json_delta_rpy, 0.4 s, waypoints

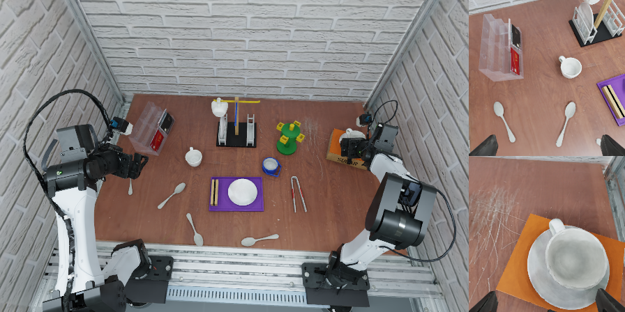R 436 -410 130, 74 0 -67, 4 -100 4, 83. L 251 312 290, 68 -21 -70, -30 -95 -1, 84. Camera -150 -5 932, 54 3 -84, 4 -100 -1

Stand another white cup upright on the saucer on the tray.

{"right": {"position": {"x": 13.3, "y": -25.5, "z": 3.0}, "rotation": {"roll": 2.8, "pitch": 2.4, "yaw": -7.7}, "grip": 0.89}, "left": {"position": {"x": 0.0, "y": 0.0, "z": 0.1}, "rotation": {"roll": 0.2, "pitch": 0.0, "yaw": -0.4}, "grip": 0.90}}
